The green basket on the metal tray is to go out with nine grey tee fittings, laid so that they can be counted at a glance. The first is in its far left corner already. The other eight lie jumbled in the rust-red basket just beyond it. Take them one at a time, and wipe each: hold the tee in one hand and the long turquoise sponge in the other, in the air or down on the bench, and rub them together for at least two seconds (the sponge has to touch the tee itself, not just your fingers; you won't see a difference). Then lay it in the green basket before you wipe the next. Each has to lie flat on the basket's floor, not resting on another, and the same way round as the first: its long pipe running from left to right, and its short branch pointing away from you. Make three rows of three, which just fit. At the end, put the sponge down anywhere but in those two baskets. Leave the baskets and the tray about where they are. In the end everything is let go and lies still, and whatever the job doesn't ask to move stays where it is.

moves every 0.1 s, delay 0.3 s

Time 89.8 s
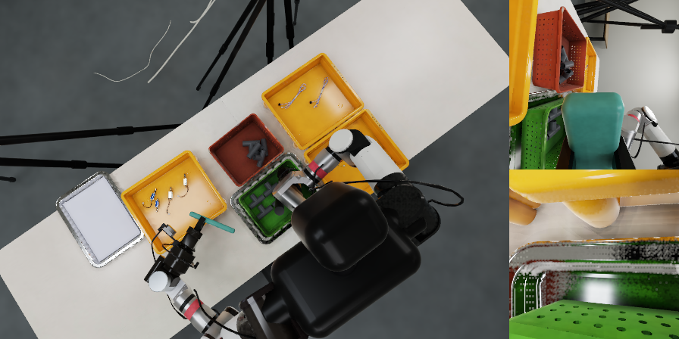C584 R540815279512591539562524425030e576729292 L454770234533517593506401516028e478739148

R500482501
R498467504497490498500
R495455505494480496500
R484459515492470495507
R475469522491462495507
R470480527492460496505
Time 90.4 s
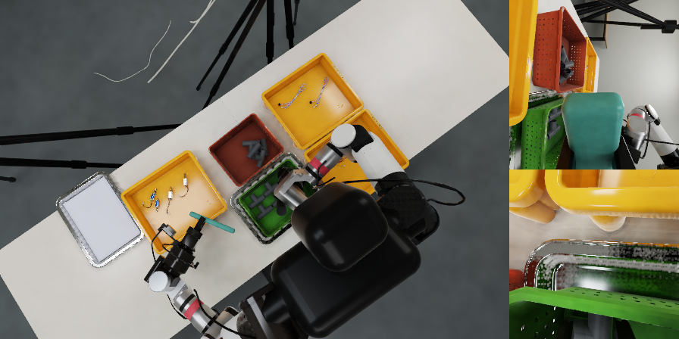C584 R539805278510592537571519432030e576724296 L454770234533517593506401516028e478739148

R469489527493459497500
R471495528494459498500
R472498528495459499500e509486507
R472499527497459500500e508492505
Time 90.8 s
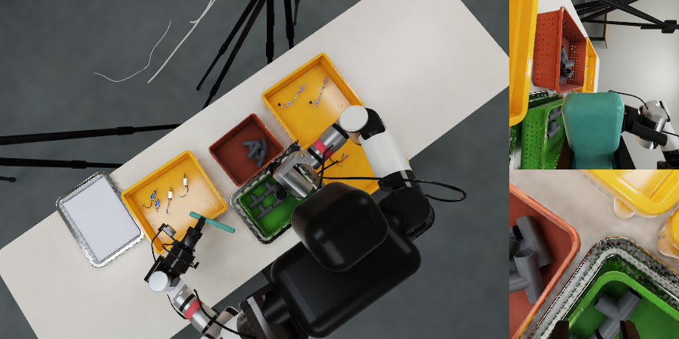C584 R528794286498596527598507482037e577710306 L454770234533517593506401516028e478739148

R471499526498457501500
R472499526500459503500
R482499519501476503500
R485500517500478502500
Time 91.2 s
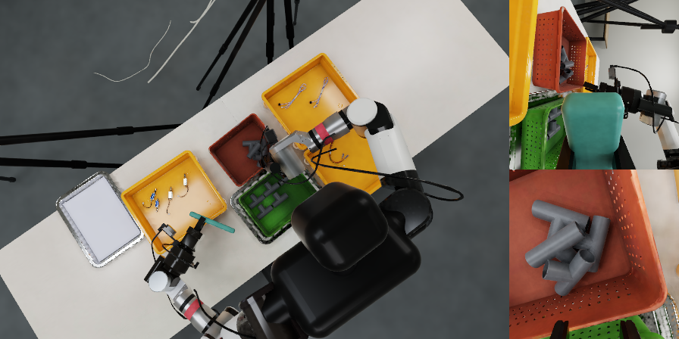C584 R516793295486598515589506545037e579703309 L454770234533517593506401516028e478739148

R488501512500480501500
R482501517502478504500e499507498
R485502510501481503500e499509497
R483503514501481503500
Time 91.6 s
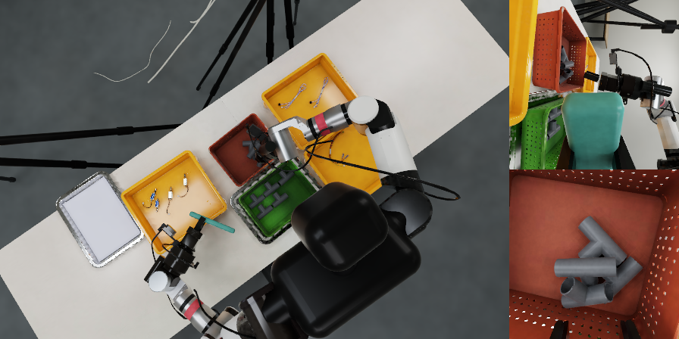C584 R508793302478597507561508579037e579701309 L454770234533517593506401516028e478739148

R485503510501482503500
R482509514502481505500
R486510508502484504500
R485513510502484504500
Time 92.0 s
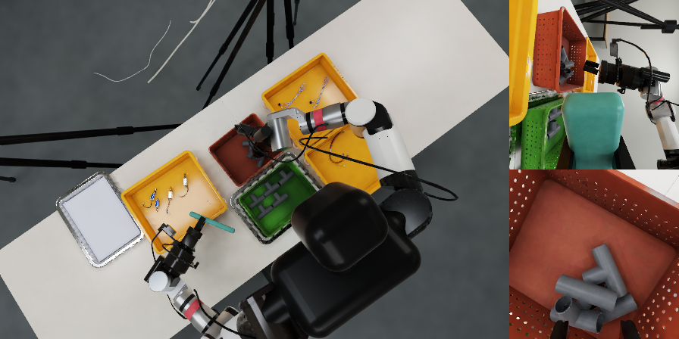C584 R501794308473596502532508594037e577703308 L454770234533517593506401516028e478739148

R486510507501484504500
R492513504501490503500
R495516500502490503500
R498511499500495501500
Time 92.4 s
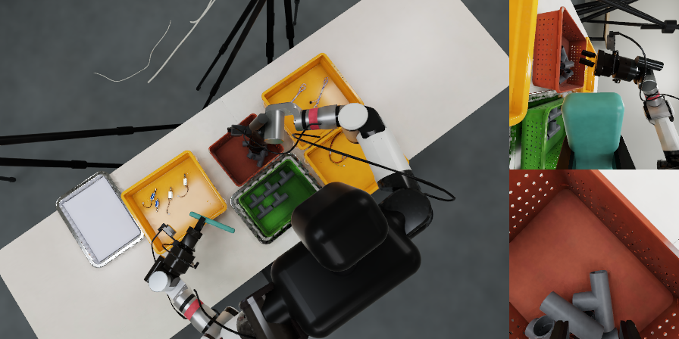C584 R495798312467594496504505600037e573707305 L454770234533517593506401516028e478739148

R500503500
hold
hold
hold
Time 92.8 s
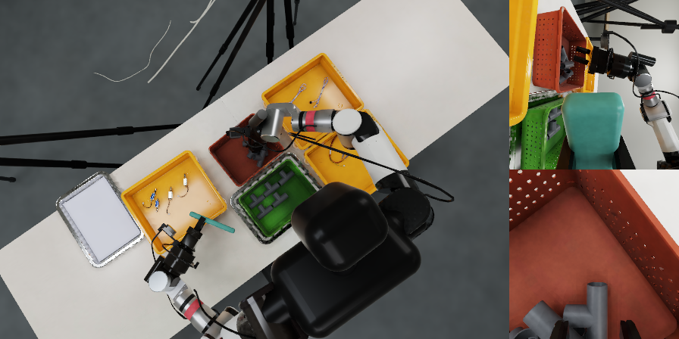C584 R493803312465593494493504600037e571711302 L454770234533517593506401516028e478739148

R498510500
R495520500
R493528498
R492531498
R495523498
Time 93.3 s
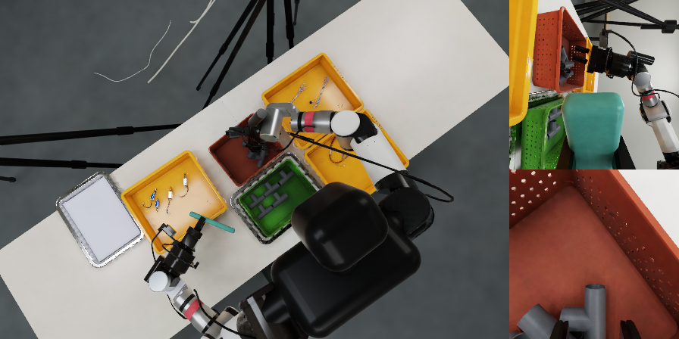C584 R492805312465593494493504600037e569713300 L454770234533517593506401516028e478739148

R497513497
R499505500501500500463
R500502499500500500463
R500501501500500500478
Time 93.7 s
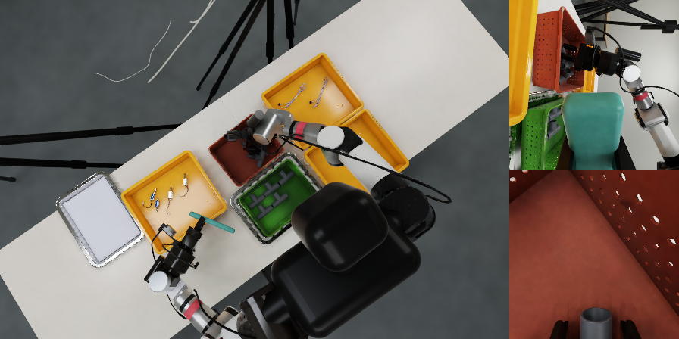C584 R490815312465593494493504600037e561720291 L454770234533517593506401516028e478739148

R501501501500501500479
R501501500500500500479
R502501501
R502501502
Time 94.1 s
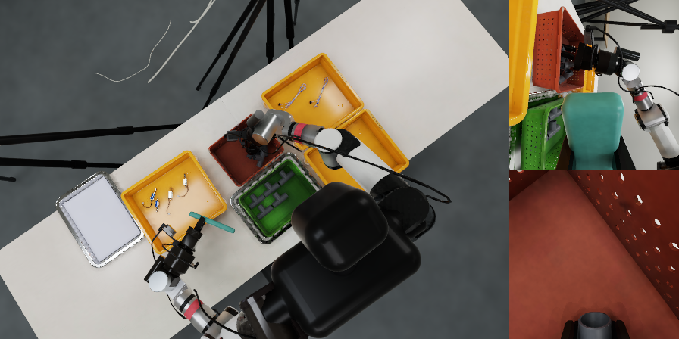C584 R489816312465593494493504600023e560721289 L454770234533517593506401516028e478739148

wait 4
R500496502
R498490504
R495476508500501499490 L506500504499499499490
R492464511500503499490 L512499508
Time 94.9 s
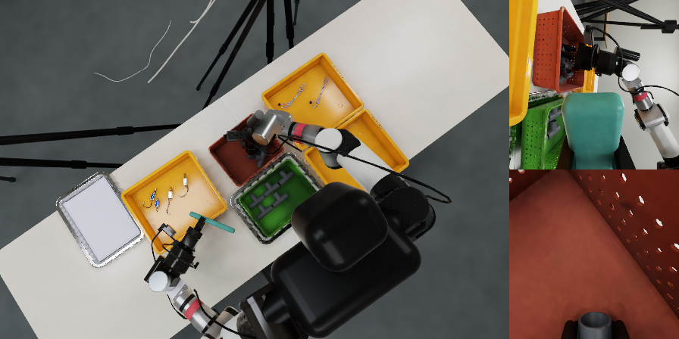C584 R489816312465593494493504600023e560720290 L454770234533517593506401516028e478739148

R496460503497513496490 L527499515499500496490
R501473497497515494490 L521499512499500496490
R504470491495520492490 L526499514499500496490
R509468486494530489490 L536498522497498493490
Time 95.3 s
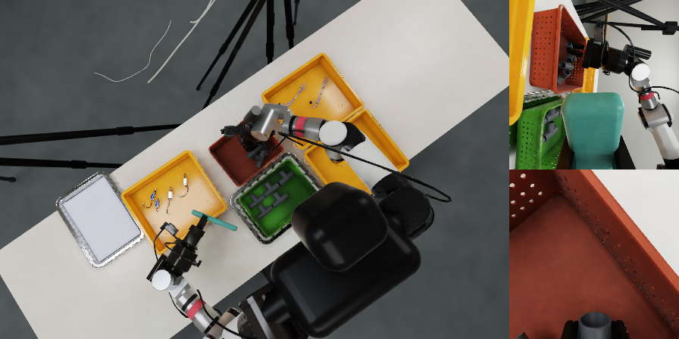C584 R488805314466594494501507600023e562715295 L458769236532517593504402517028e480740147

R505476490497520493490 L529498515499500495490
R508478485497522491490 L528498515499500495490
R514473479496536487490 L537498523497498492490
R512468474498538488490e496486502 L548496527498499491490
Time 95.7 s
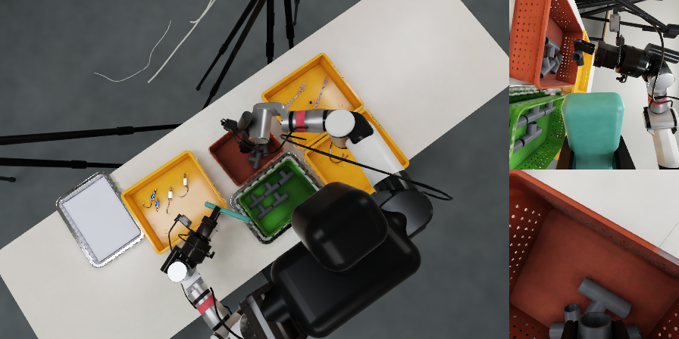C584 R490794309477597496536512592023e563705301 L469768243532517593496402520028e486742146

R513472476500532490490e498491501 L545497525498499492490
R510474477499525492490 L543497525498499493490
R507481485500515495490 L532497518499500495490
R503487490501508498490 L521497512e513506506
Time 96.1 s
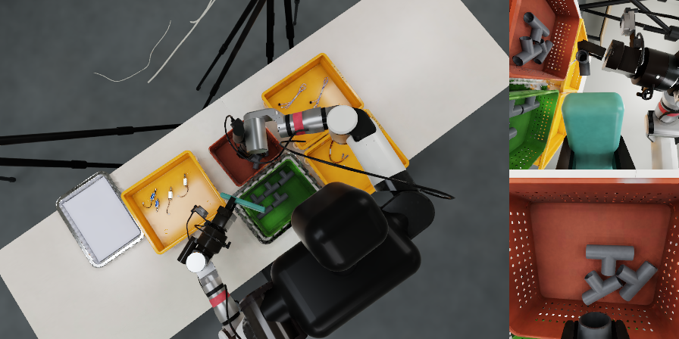C584 R496784300493600499578506562023e562699302 L484767253532517593485404523028e492745147

R502494496501504499490 L509499506e509504504
R500497500 L504498502
hold
hold
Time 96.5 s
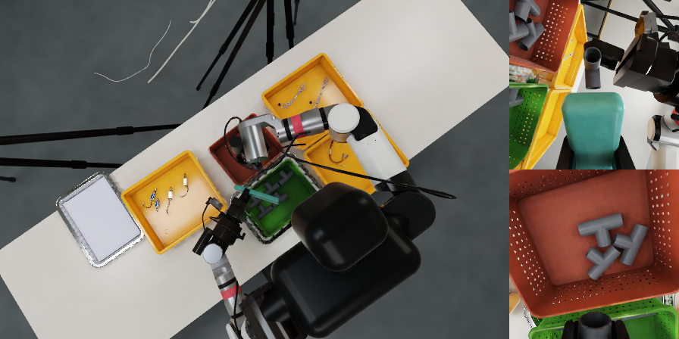C584 R499777294500600500590500544023e561696302 L495767259532517593479405525028e497747149

L507504516
L513509532500500502490
L517508542
L516507543
L511504531
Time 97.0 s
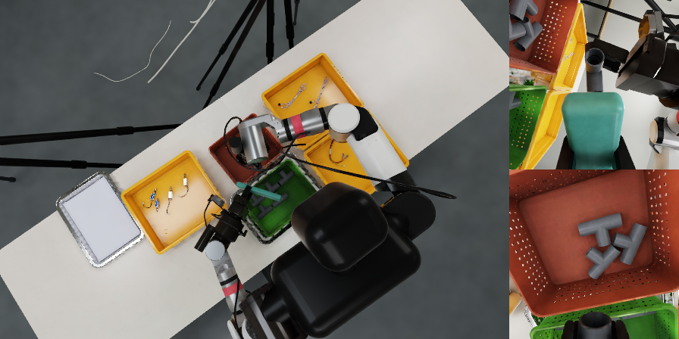C584 R499777294500600500590500543023e561695302 L497768264532517593480405525028e498749152

L507502518
L499502510
L493501507e488499505
L485503506e484498507
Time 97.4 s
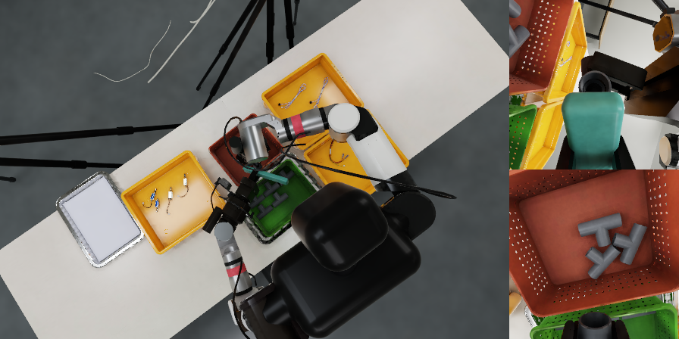C584 R499777294500600500590500543023e561695302 L502771278532517593481405524028e497752164

R500500498 L481505507
R500500498 L484505506
R500500498 L487504504
R500500498 L497502501
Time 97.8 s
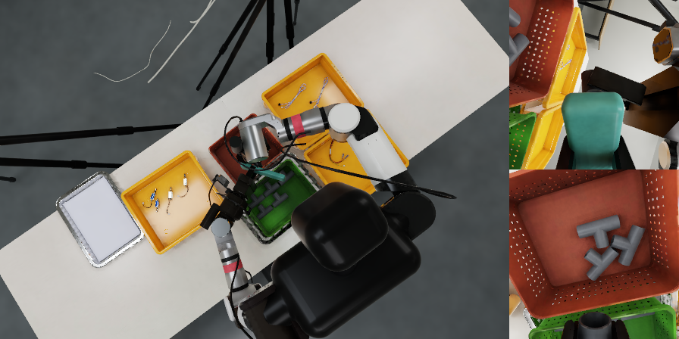C584 R499777295500600501590500543023e561695302 L499772280532517593481405524028e494752166

R500500498 L505499499
L515497496
L522495495
L519495496
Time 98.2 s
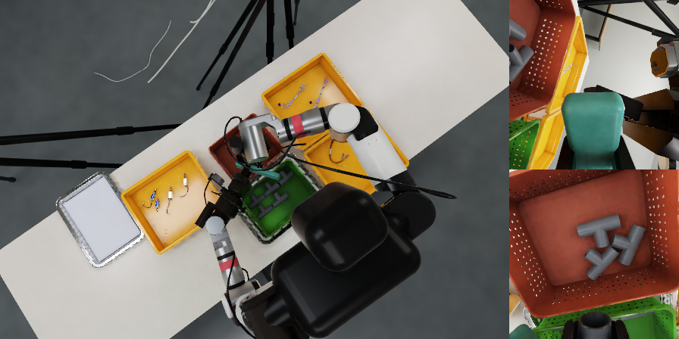C584 R499777294500600501590500543023e561695302 L495773281532517593481405524028e492752168

L515495497e500498493
L505497500e495498498
L497499502
L487502505
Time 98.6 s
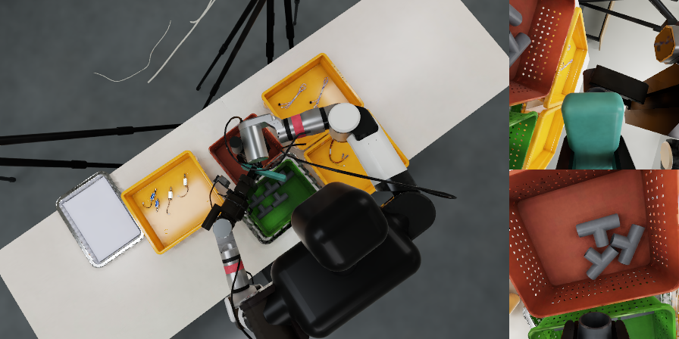C584 R499777294500600501590499543023e561695302 L501772279531518593481405524028e495752165

L480504507
L482505507
L487504505
L497502501
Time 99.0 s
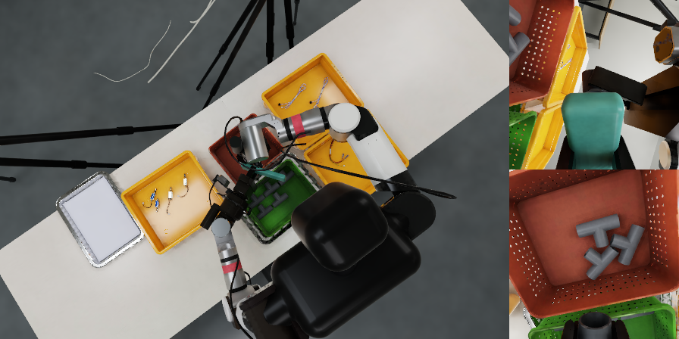C584 R499777294500600501590500543023e561695303 L499772280533517593481405524028e493752166

L505499499
L514497496
L521495495
L519495496
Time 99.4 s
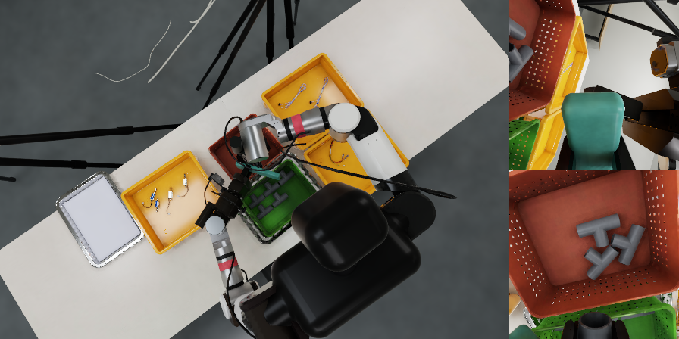C584 R499777294500600500590500543023e561695303 L495773281532517593481405524028e491752168

L515495497
L505497500
L496499503
L487502506
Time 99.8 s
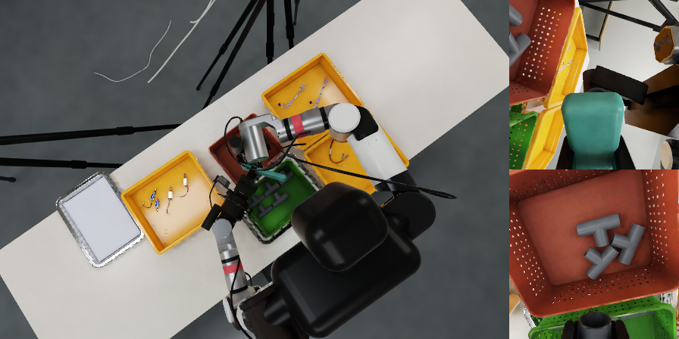C584 R499777294500600500590500543023e561695303 L501772279531518593481405524028e493752165

L480504507
L482505506
L487504505
L494502503
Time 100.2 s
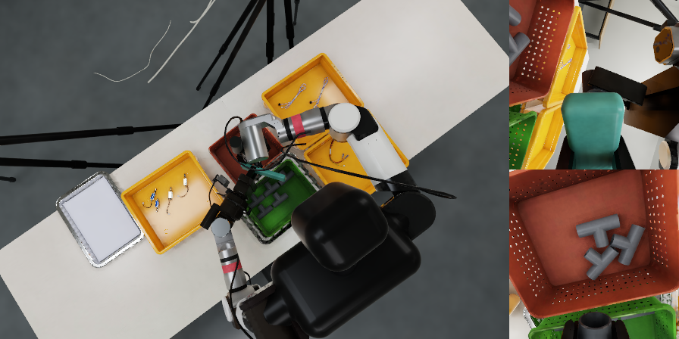C584 R499777294500600501590500543023e561695303 L499772280533517593481405524028e493752166

L497500502
hold
hold
hold
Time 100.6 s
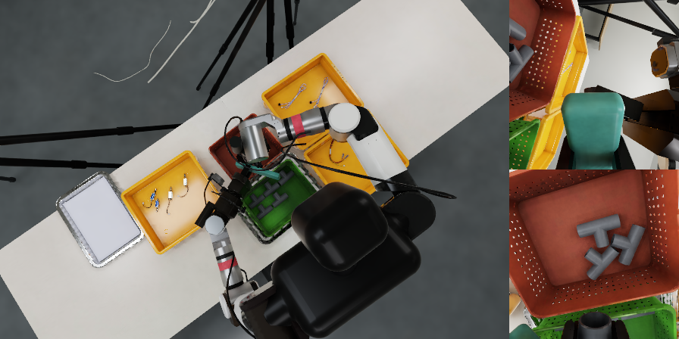C584 R499777294500600501590500543023e561695303 L495773281532517593481405524028e491752168

hold
R506503496500503499490 L496499494
R513506492501507499490 L494497486
R528513487503516497490 L487494470501500503490
R540518486506525495490 L483493457502501505490
R545520484508530495490 L474495453502501506490
R545520484510532495490 L470496454502501506490
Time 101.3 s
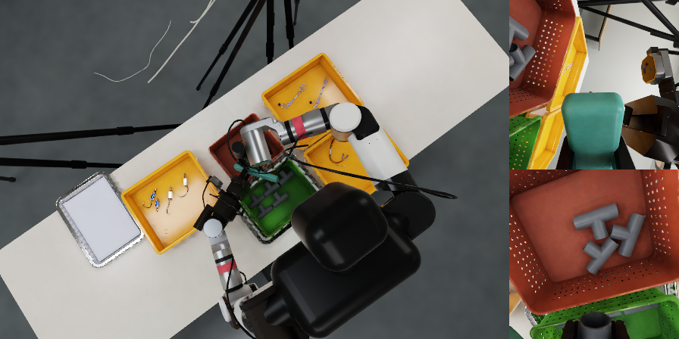C584 R502778290501600501594499535023e563696303 L493772277532517593482405524028e490751164

R545519484511533495490e510522499 L463498456502501507490
R544519483511534496490e509527496 L461499459501501507490
R542520480511533498490 L457501462501500507490
R543520481512532498490 L456501464502501507490
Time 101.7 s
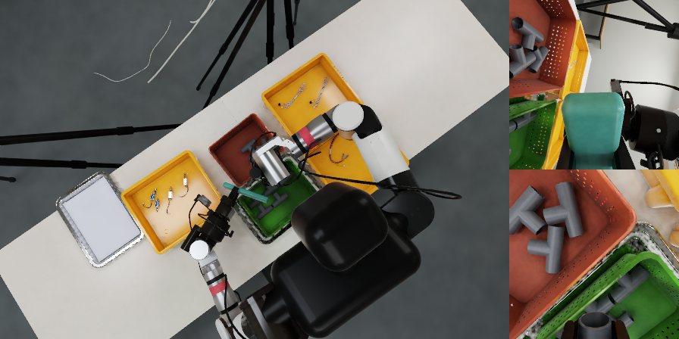C584 R520786282510599510599491487023e567700305 L483769258533516593491402520028e488746152

R544519480512529498490 L456502466502501505490
R543519481512526499490 L457501468501500505490
R532515486508517500490 L469500477500500503490
R522510492505509499490 L480499485500500502490e493498503
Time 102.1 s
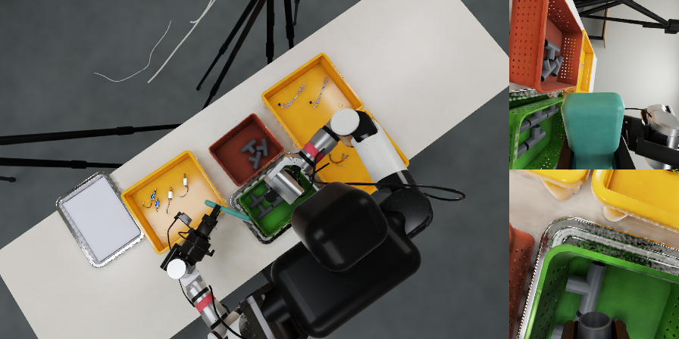C584 R537793274520596518579495439023e570710302 L466770242533517593501402517028e483741147

R510504499503504499490 L491500494e499501503
R504502502 L497500499
R501501504
R501500504
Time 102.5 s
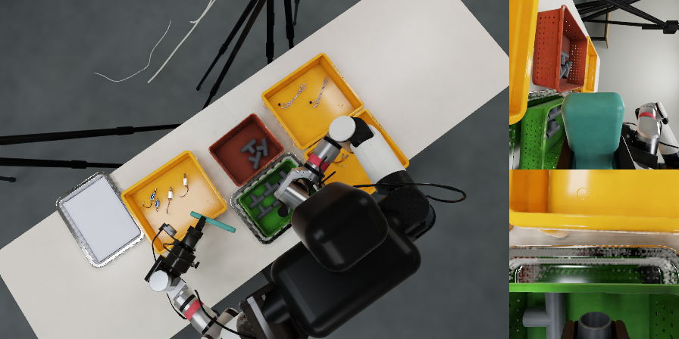C584 R549798268525594522564501423023e572717300 L454770234533518593505402517028e478739147

R501500504
R501501504
R501501504
R501501504
R501501504
R501501504
R501500504
R501500503
R500500502
hold
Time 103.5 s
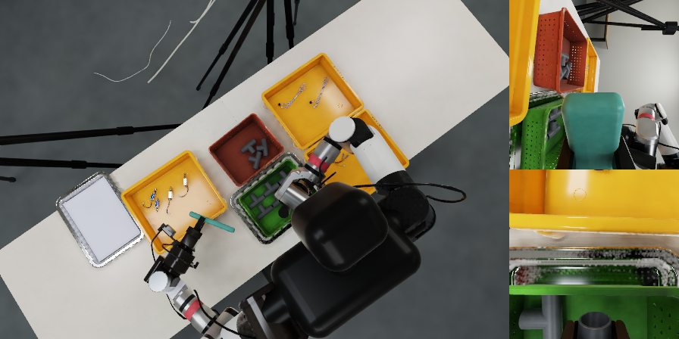C584 R549799268525594523564501423023e572718299 L454770234532517593505402517028e478739147

hold
R501512501501500500506
R501523500
R502532497
R501536498
R502527498
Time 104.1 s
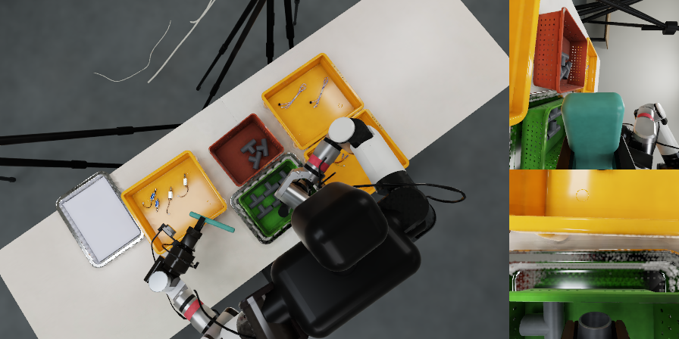C584 R549802269525594524563503423023e572719299 L454770234532517593505402517028e478739147

R501515498
R499507499
R499504499
R499502499
